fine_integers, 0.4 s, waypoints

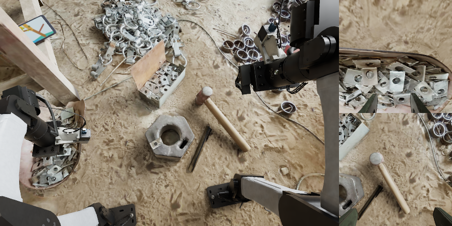R 271 -277 279, 43 0 -91, -3 -100 -1, 92. L 247 325 107, -4 10 -99, -100 1 4, 43. Camera 45 4 682, 40 -8 -91, -19 -98 0
27071,-27710,27894,-30621,533,-6835,9220,24734,32525,10685,-21809,21967,1562,4334

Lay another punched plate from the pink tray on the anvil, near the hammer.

27074,-27710,27906,-30619,534,-6843,9220,24421,33441,9227,-21356,22311,1977,4388
